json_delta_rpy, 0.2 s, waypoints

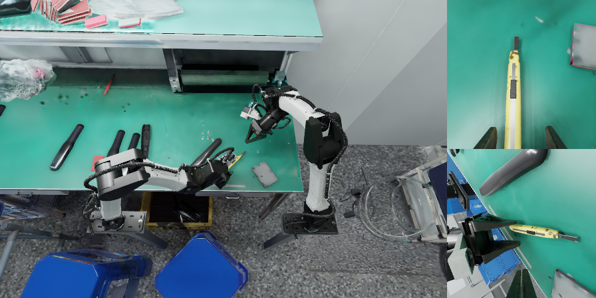R 303 -131 105, -37 64 -68, 34 -58 -74, 0. L 209 -50 26, 53 -54 -65, -71 -71 1, 44. Camera -168 -17 951, 45 -2 -89, 0 -100 2

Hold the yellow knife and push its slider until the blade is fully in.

{"right": {"position": {"x": 0.0, "y": 0.2, "z": 0.2}, "rotation": {"roll": 0.1, "pitch": 0.0, "yaw": 0.0}}, "left": {"position": {"x": -1.6, "y": 8.7, "z": -10.8}, "rotation": {"roll": 1.2, "pitch": 0.8, "yaw": 0.1}, "grip": 0.45}}
